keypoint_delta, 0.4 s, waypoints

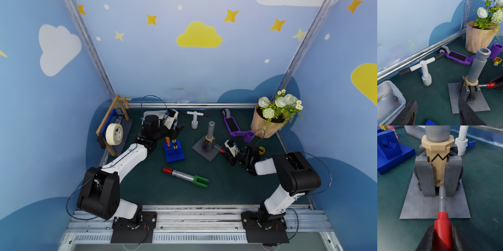R 215 814 488, -66 45 60, 67 0 74, 20. L -49 619 543, 66 28 70, 73 1 -69, 54. Camera 870, 0 76 65, 100 0 0

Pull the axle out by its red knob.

R500501493502501500494501494 L500500500503500497497500503
